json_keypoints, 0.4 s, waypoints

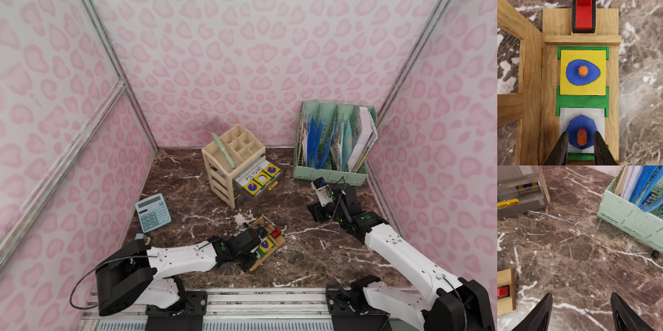R 301 -198 153, 67 24 -71, 40 -91 7, 63. L 153 54 43, 30 -37 -88, -77 -64 1, 27. Camera -117 55 887, 64 1 -77, 0 -100 -1
{"right": {"points": [220.9, -226.6, 237.3, 284.3, -159.9, 149.8, 317.6, -236.1, 155.5]}, "left": {"points": [117.7, 98.0, 148.8, 135.4, 39.1, 43.1, 171.5, 69.2, 42.8]}}

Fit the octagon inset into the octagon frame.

{"right": {"points": [220.8, -226.6, 237.3, 284.0, -159.6, 149.7, 317.5, -236.4, 155.4]}, "left": {"points": [118.8, 96.3, 143.0, 136.3, 37.9, 37.1, 172.0, 67.4, 36.9]}}
